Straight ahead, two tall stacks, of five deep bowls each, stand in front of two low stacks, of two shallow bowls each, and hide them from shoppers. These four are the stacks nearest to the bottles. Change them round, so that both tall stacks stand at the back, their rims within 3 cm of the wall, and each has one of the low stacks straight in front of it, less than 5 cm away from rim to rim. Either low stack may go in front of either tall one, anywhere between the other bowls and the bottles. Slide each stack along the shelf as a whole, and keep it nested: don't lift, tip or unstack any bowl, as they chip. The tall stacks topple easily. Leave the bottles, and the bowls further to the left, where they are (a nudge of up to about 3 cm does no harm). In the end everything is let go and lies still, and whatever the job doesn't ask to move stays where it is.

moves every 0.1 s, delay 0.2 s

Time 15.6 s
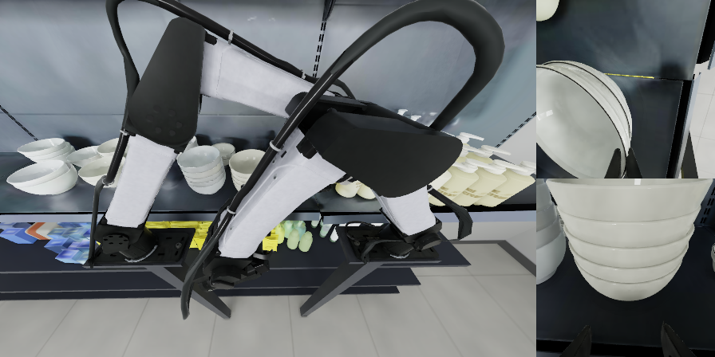C542 R486589322495524597600499506053 L529584332501595531498531405012

L502495508504499499500
L502495509504499499500
L502495509504499499500
L502495508504499499500
L502495507503499499500
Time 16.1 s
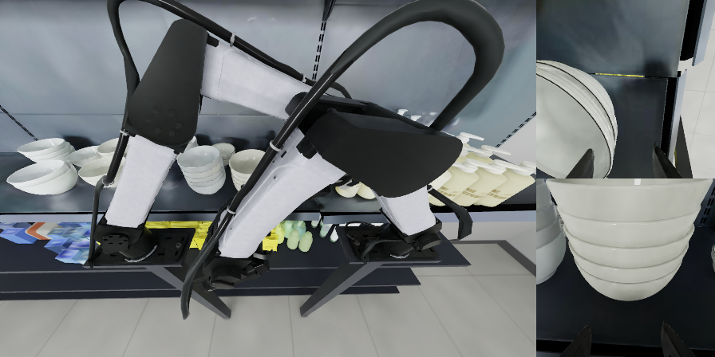C542 R486589322495524597600499506053 L529585330501596528497528404044

L502492505502499499531
L503490502501500499531
L502482497501500499514
L501476494
L496470502500496498500
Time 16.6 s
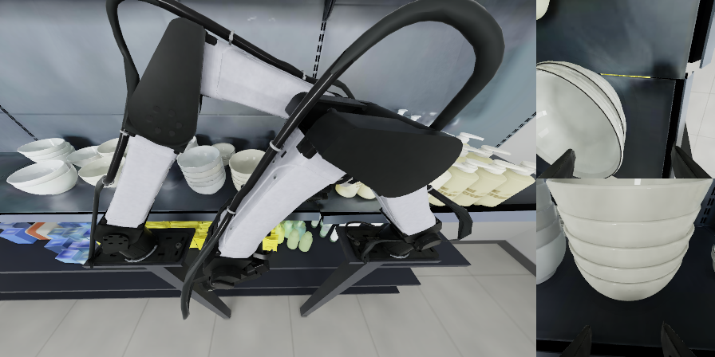C542 R486589322495524597600499506053 L530583332501595531498531405074

L493466510499493496500
L487468522499490495500
L484470532499487493500
L481469538499485492500
L480466537500485491500
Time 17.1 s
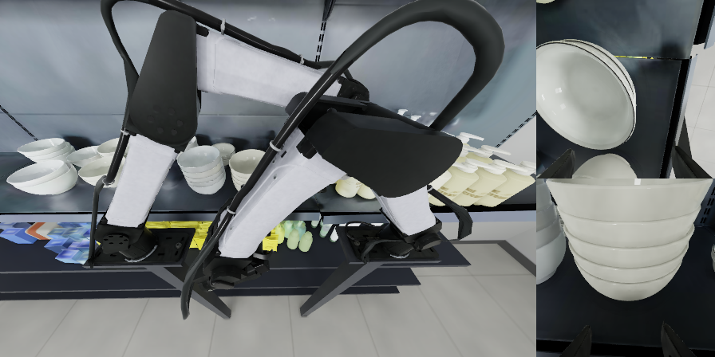C542 R486589322495524597600499506053 L525578336495595530502530405074

L481465534500486491500
L481465533501486490500
L480466533501486490500
L478466533502486491500
L477466532502487491500
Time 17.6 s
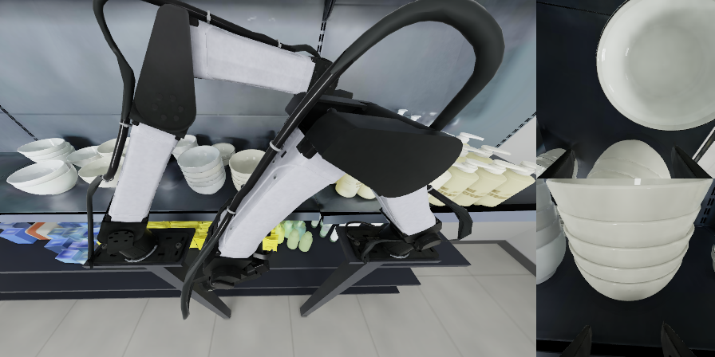C542 R486589322495524597600499506053 L517572350493595530519530407074

L475466531503487491500
L473467530503487491500
L472467530504487491500
L468469527503486492500
L465471524503486493500
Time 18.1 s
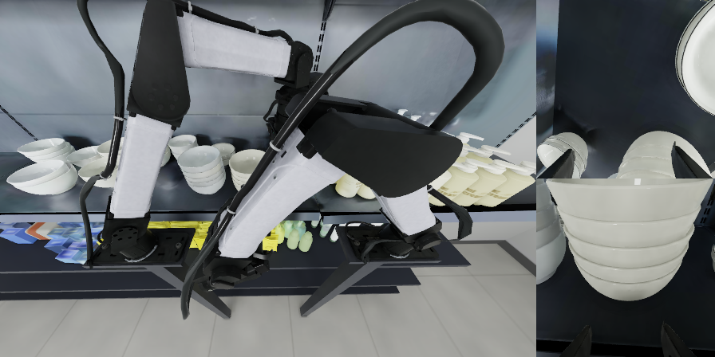C542 R486589322495524597600499506053 L506567364492595530535531412074

L463473522503487494500
L459477516501487495500
L455483511500487497500
L453487507499486498500
L453491502498486499500
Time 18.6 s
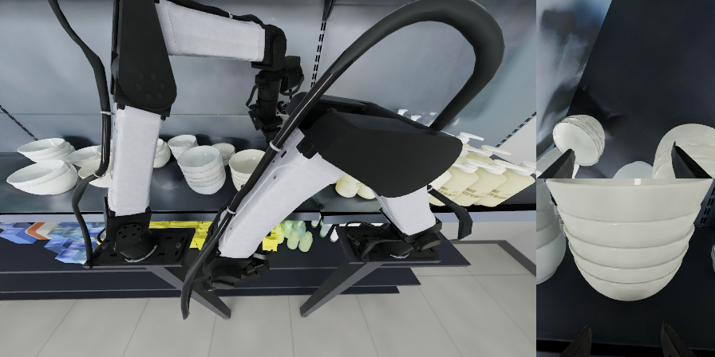C542 R486589322495524597600499506053 L493561375490594531551532420074

L452492498498486499500
L452493496498486499500
L452495493498486500500
L453496491498486500500
L458498489498487500500
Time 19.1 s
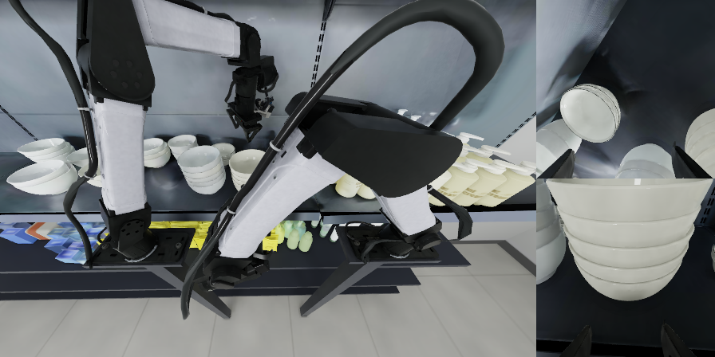C542 R486589322495524597600499506053 L474561378482595526563531429074

L467496490499490500500
L474499491500492500500
L478501493500493500500
L479502494501494500500
L482501496502494499500
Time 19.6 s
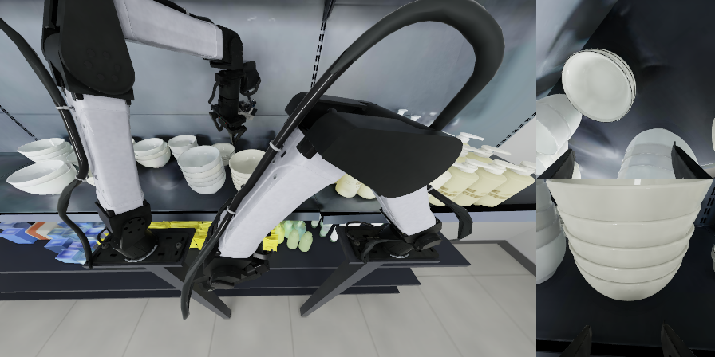C542 R486589322495524597600499506053 L461563376477595519570530435074

L485499496502495499500
L487497497502496499500
L490498498503496499500
L491499499503497498500
L492500499503497498500
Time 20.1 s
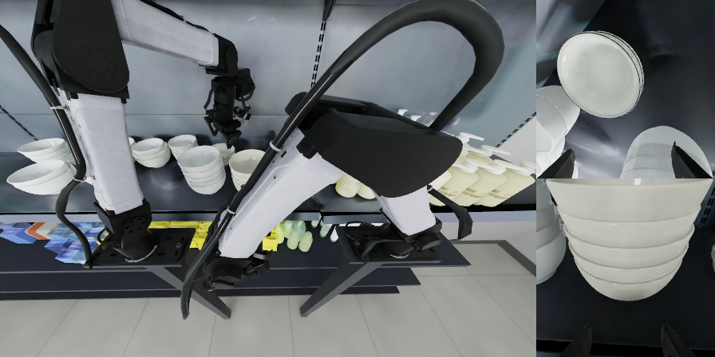C542 R486589322495524597600499506053 L456567375474595516572530438074

L492499499502497498500
L493497498502498498500
L494495498502498498500
L494494497502498498500
L495493498502498498500
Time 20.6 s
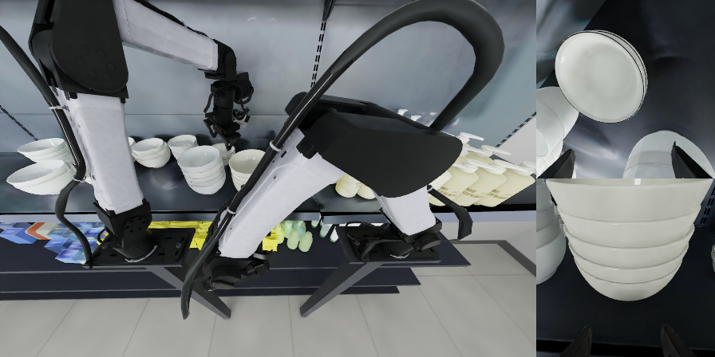C542 R486589322495524597600499506053 L456569375474595517573530439074

L495493498502498498500
L495493498502498498500
L496494498
L498497498
hold
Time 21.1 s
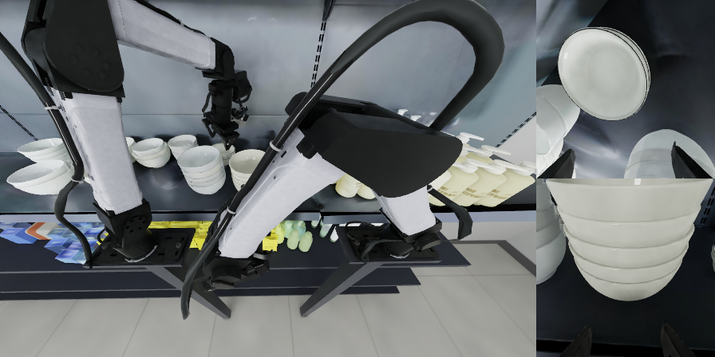C542 R486589322495524597600499506053 L454568375475595517574531440074

hold
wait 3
R500501502
R500502505
R500504511
R503505516
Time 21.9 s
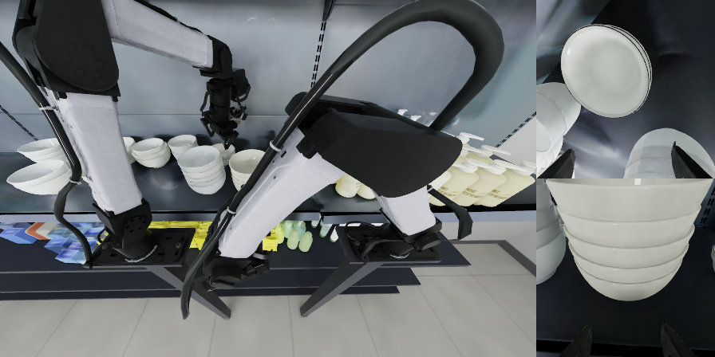C542 R486589322495524597600500506053 L454567375475595518575530441074

R505504521501499496500
R504500522502498495500
R503493522502498494500
R502490521503498493500
R503490520502500493500
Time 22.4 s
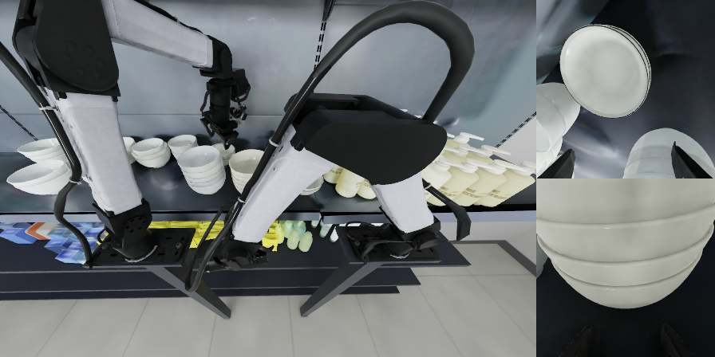C542 R486595329495526596600505504053 L454567375476595518575530441074

R506491518502503492500
R506491519502506495500
R504491522502509499500
R503492528502512503500
R504493530504513506500
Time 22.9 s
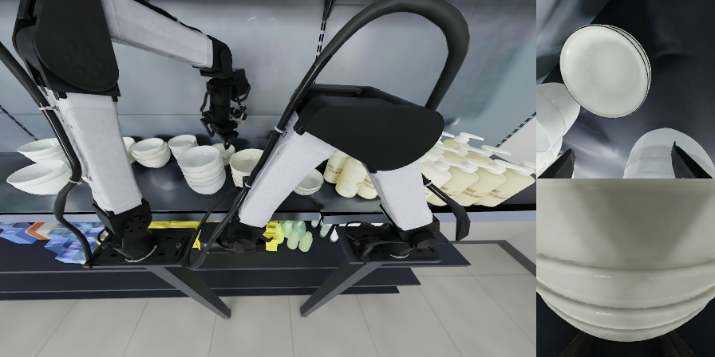C542 R487594335499527596600496502053 L454567375476595518575530441074

R505495531504513506500
R507496532504513506500
R509495533504513506500
R511495533504513505500
R512495533505512505500
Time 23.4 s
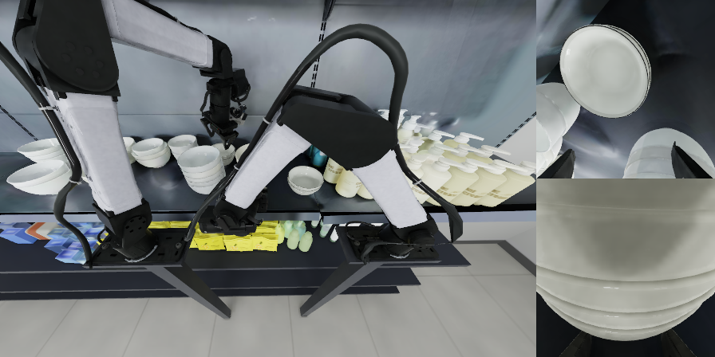C542 R489594346515527595599494486053 L454567375476595518575530441074

R512496532505511505500
R513495532505511504500
R514494531504510503500
R515495531505510503500
R516495530504509502500
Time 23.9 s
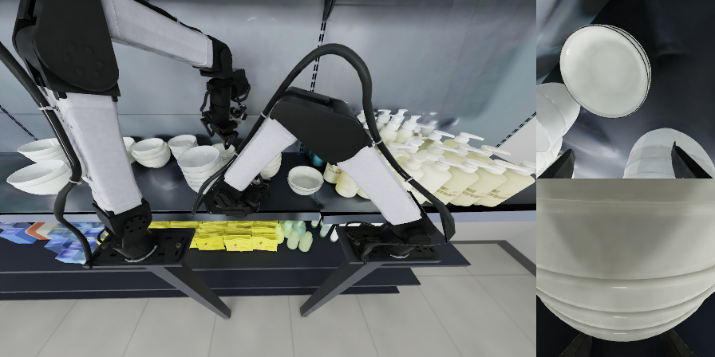C542 R494594357529527592596496471053 L454567375476595518575530441074

R516495530504508502500
R517494530504508502500
R518493529504507500500
R519493529504507499500
R515493522504505499500
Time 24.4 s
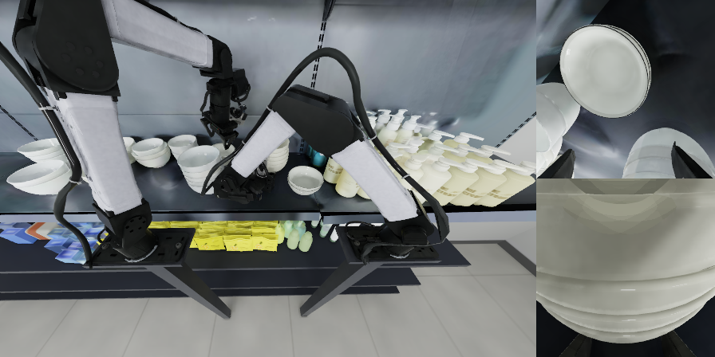C542 R500594367539528588591498460053 L454567375476595518575530441074

R515493521504505499500
R514493519503504499500
R514493519503504499500
R513492515503503498500
R514492513503502497500
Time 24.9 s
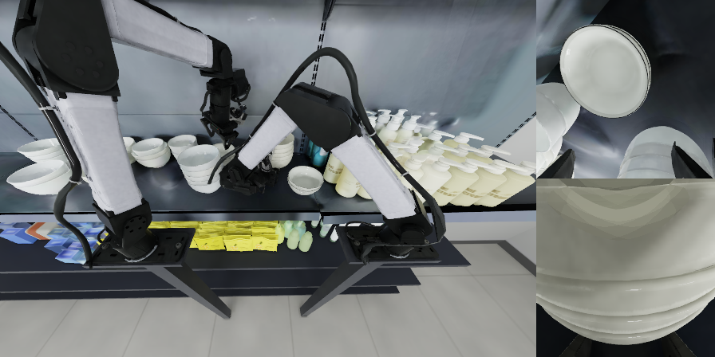C542 R505595375545528585588500453053 L454567375476595518575530441074

R514492512503502497500
R515493511502503497500
R516493511501503497500
R515493510501503498500
R515493509501502497500
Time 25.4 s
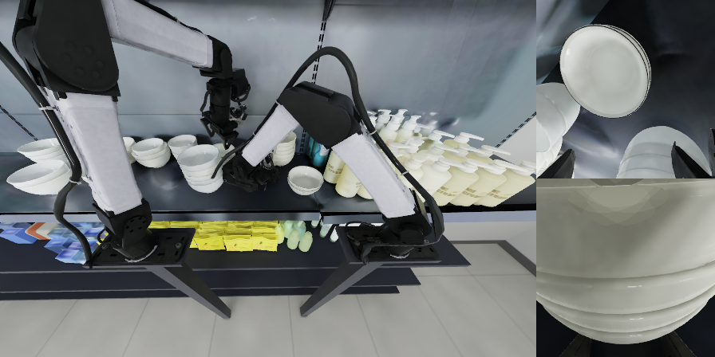C542 R507594378546526585588501452053 L454567375476595518575530441074

R515493509501502497500
R514493507501502497500
R513493506500502497500
R512494504500502497500
R511494504501502498500
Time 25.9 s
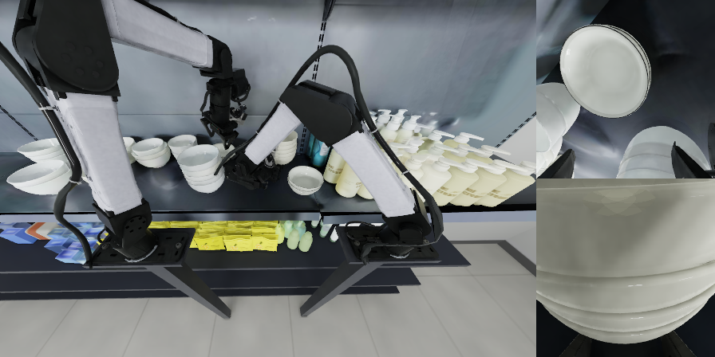C542 R508594380547526584587501451053 L454567375476595518575530441074

R510494504
R511494504
R510494504
R506494503
R502495501
R498495500
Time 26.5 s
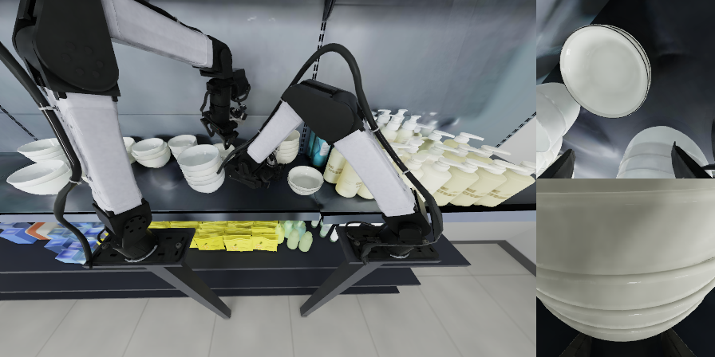C542 R511594381550525583586499449053 L454567375476595518575530441074

R498495499
R497496499
R497496500
R497496500
R497496500
R497496500
R497496500
R497496500
R497496500
R498496500
R498498500
hold
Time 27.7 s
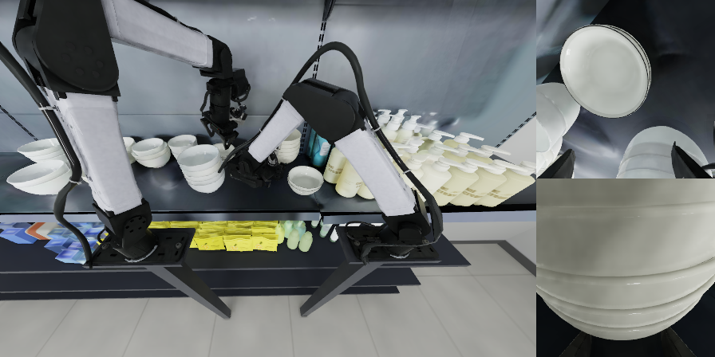C542 R511593381550525583586499449053 L454567375476595518575530441074

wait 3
R499500499500498500500
R498500498500496500500 L501503501
R499500495498495498500 L502507503
R499501493497493495500 L508515506500498500495
R497501492497491495500 L514523508500497501495
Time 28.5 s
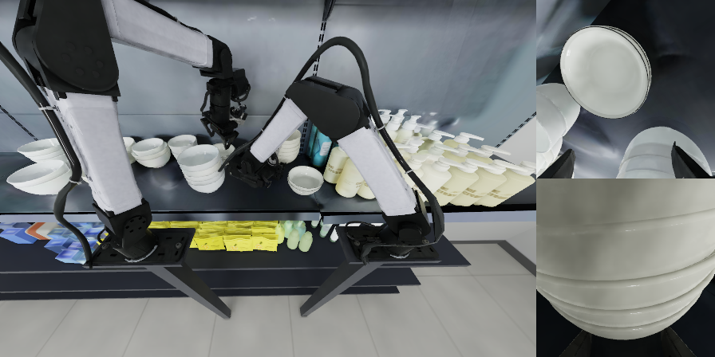C542 R511592381548524585587504450053 L454567375476595518575530441074

R494502489496489494500 L519531510499495501492
R491502485495487491500 L522536511498494502492
R486504482494485491500 L518534509499496501492
R484507480493484490500 L512529510501498501492
R482510478493484490500 L505524507500499501492
